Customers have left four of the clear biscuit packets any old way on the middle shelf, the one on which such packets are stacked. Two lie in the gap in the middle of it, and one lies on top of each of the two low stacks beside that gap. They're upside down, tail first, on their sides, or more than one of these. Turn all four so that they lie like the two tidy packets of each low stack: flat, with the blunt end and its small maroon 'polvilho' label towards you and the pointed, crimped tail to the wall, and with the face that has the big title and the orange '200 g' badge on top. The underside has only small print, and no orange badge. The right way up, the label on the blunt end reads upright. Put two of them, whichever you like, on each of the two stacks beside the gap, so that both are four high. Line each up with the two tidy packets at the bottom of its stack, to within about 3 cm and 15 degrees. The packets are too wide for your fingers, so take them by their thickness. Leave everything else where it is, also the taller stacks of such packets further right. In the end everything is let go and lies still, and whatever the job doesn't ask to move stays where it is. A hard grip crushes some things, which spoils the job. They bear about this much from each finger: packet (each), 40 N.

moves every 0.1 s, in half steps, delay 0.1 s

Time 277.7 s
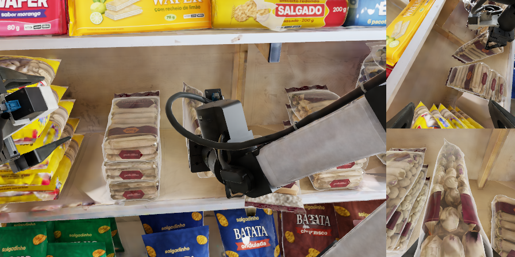C532 R507602401484540590598499518051 L448564365560514579538582456091

hold
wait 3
R518496503499502512500
R538494507498504526500
R556494506497504538500
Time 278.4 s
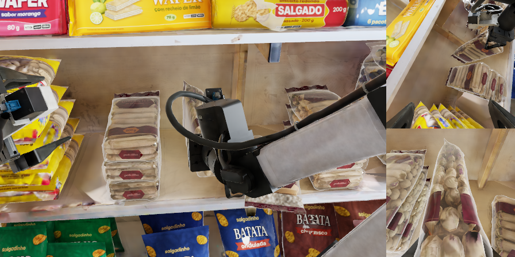C532 R508601401483538591599502517051 L448564365560514579538582456091

R566508500493504544500
R565524490489500545500
R557528488487496547500
R551520487489494549500
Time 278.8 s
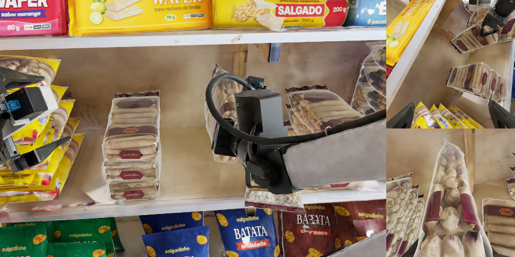C532 R521595404484531594597524508051 L448564365560514579538582456091

R547514487489494551500
R545510487490492553500
R545508485490492553500
R545510483488492553500
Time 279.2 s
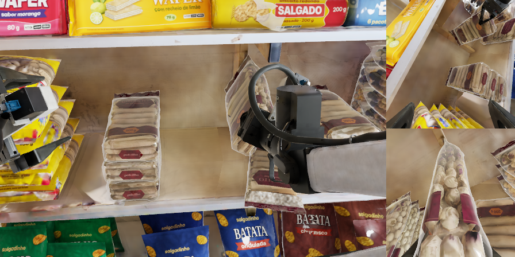C532 R533591405482526595588548503051 L448564365560514579538582456091

R545506481490490553500
R545502479490490555500
R544498479490490555500
R544488479494488556500
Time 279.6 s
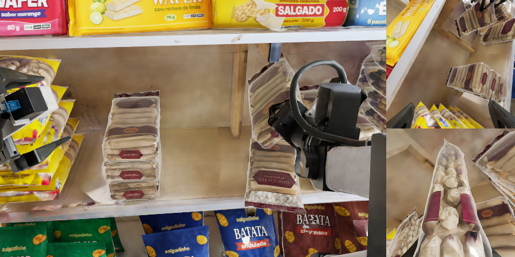C532 R546588404482521596572569499051 L448564365560514579538582456091

R545480479496488556500
R549472479498488556500
R549466481500486556500
R525480484499484542500
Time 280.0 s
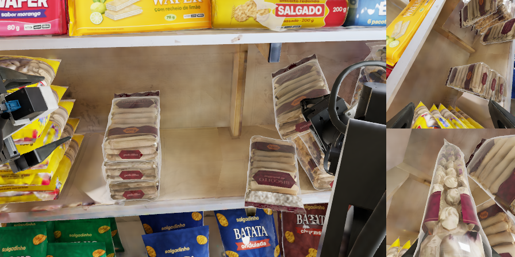C532 R559584402482515597551586496051 L448564365560514579538582456091

R525492482499482540500
R540498479499484540500
R543502481497486538500
R540508477497486538500
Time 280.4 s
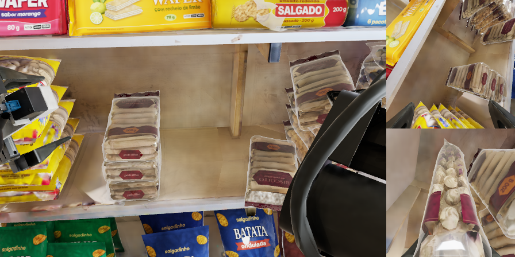C532 R569580400480508598534594499051 L448564365560514579538582456091

R532512476500484536500
R534516476498484536500
R526522478494484534500
R509520485494484526500
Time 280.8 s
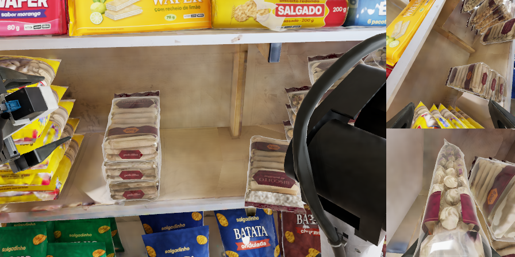C532 R578579397479502598520598502051 L448564365560514579538582456091

R505518486497486520500
R507522486497488518500
R511528487493490520500
R511530487493490520500
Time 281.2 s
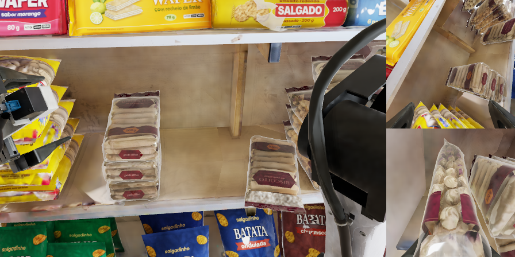C532 R580579396476500597512599503051 L448564365560514579538582456091

R509526487495490518500
R511524487495492516500
R511526489493492518500
R507524490495492514500
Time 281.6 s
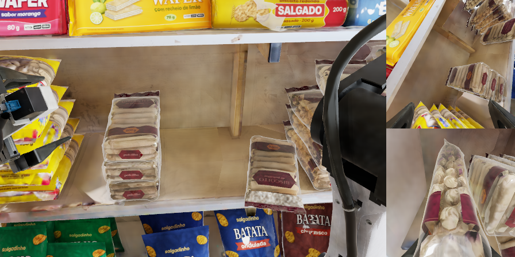C532 R582581395475499597505600503051 L448564365560514579538582456091

R503520490495492510500
R499522492495494508500
R499520492495494508500
R499520492496494506500
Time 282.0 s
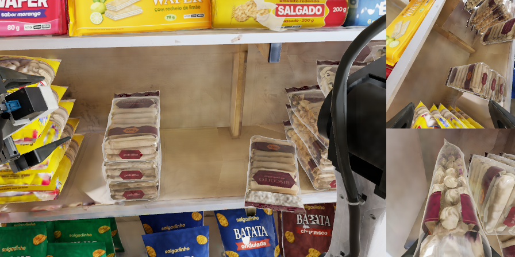C532 R583581394474498597503600503051 L448564365560514579538582456091

R499522492496494506500
R498518494496496504500
R496512496
R496508498
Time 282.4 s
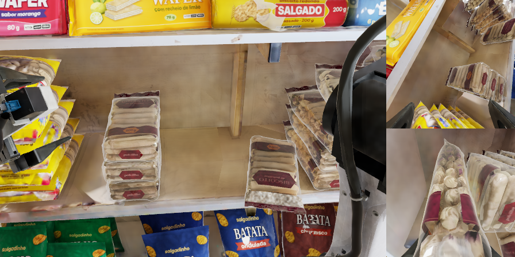C532 R583583394472499596500600501051 L448564365560514579538582456091

R498506498
R500504498
R500506498
R500504500
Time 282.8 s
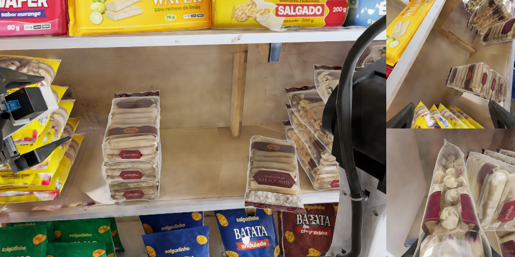C532 R583583394472499596501600501051 L448564365560514579538582456091

hold
hold
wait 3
R489514509500498502500
R481528519
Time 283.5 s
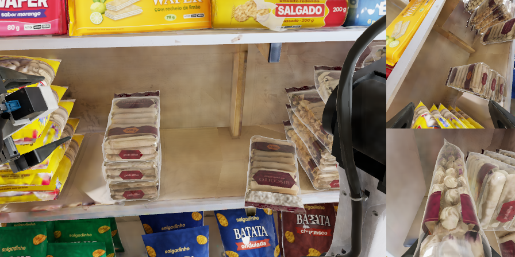C532 R583583394472499596501600501051 L448564365560514579538582456091

R485540515
R489544511498498506500
R498528506
R498516504
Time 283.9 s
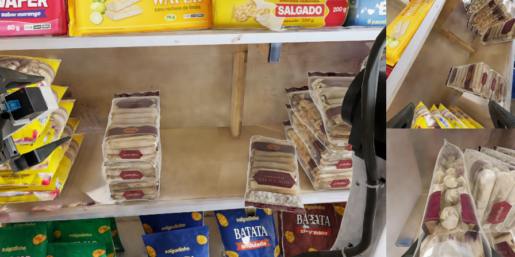C532 R582589395470499595502600502051 L448564365560514579538582456091

R496504504500500504540
R496502504500500502540
R496506504498500506524
R496508504498500506500
